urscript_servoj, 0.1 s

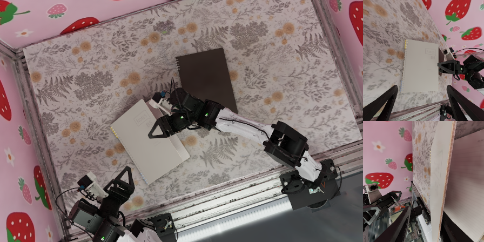R joints 46 125 92 -11 -45 54, 305 166 115, -14 86 -48, 10 -47 -88, 50. L joints 42 46 41 -62 51 -2, 202 312 179, 70 -42 -58, 22 -65 73, 96. Camera 178 118 1422, 11 -4 -99, -31 -95 0
servoj([0.7980, 2.1884, 1.6068, -0.1851, -0.7919, 0.9423]) # right
rq_move(121) # right
servoj([0.7324, 0.8073, 0.7137, -1.0820, 0.8891, -0.0337]) # left
rq_move(0) # left

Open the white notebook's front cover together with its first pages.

servoj([0.8729, 2.1854, 1.7547, -0.2162, -0.6674, 1.0430]) # right
rq_move(120) # right
servoj([0.7621, 0.7726, 0.6719, -1.0595, 0.9289, -0.0190]) # left
